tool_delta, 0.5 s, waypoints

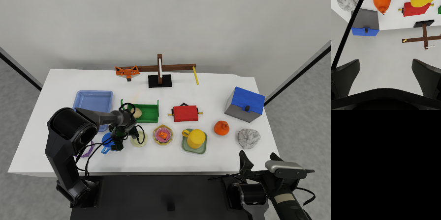R 317 536 107, 2 45 89, -100 -7 6, 99. L -244 785 225, -48 87 -14, -28 1 96, 73. Camera 859, 2 89 46, 100 -2 0

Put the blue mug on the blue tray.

R500500500500500500500 L503499494501500500459
